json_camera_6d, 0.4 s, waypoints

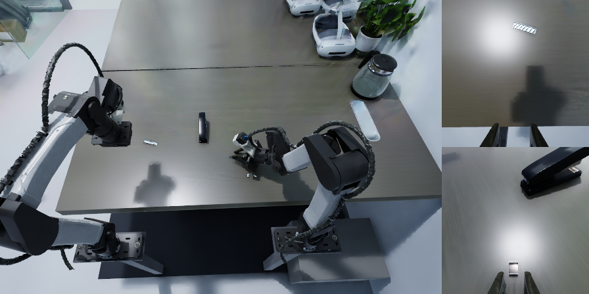R 57 30 924, -80 -2 61, 39 -78 49, 19. L -298 -14 750, -1 28 96, 100 -2 2, 28. Camera 833, 1 -52 -85
{"right": {"position": [0.057, 0.030, 0.924], "rotation": [-0.461, -0.630, -0.625, 0.393, -0.776, 0.493], "gripper": 0.019}, "left": {"position": [-0.298, -0.014, 0.750], "rotation": [-0.027, -0.959, 0.281, 1.000, -0.023, 0.018], "gripper": 0.028}}

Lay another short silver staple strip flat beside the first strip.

{"right": {"position": [0.051, 0.030, 0.934], "rotation": [-0.461, -0.629, -0.626, 0.393, -0.777, 0.491], "gripper": 0.031}, "left": {"position": [-0.298, -0.014, 0.750], "rotation": [-0.027, -0.959, 0.281, 1.000, -0.023, 0.018], "gripper": 0.027}}
